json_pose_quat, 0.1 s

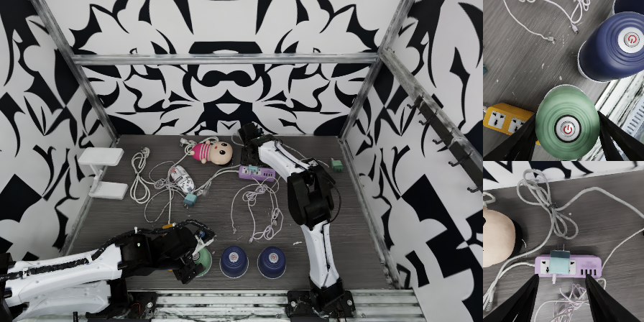R 505 -122 108, 49 -5 -87, -11 -99 -1, 65. L 116 85 100, 27 -38 -89, -82 -57 0, 81. Camera -124 -55 883, 63 -1 -78, -1 -100 1
{"right": {"position": [0.505, -0.122, 0.108], "rotation": [0.011, 0.965, -0.055, 0.255], "gripper": 0.065}, "left": {"position": [0.116, 0.085, 0.100], "rotation": [0.108, 0.861, -0.450, 0.212], "gripper": 0.081}}

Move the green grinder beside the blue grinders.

{"right": {"position": [0.510, -0.118, 0.094], "rotation": [0.021, 0.966, -0.071, 0.247], "gripper": 0.064}, "left": {"position": [0.116, 0.081, 0.100], "rotation": [0.116, 0.857, -0.452, 0.220], "gripper": 0.068}}
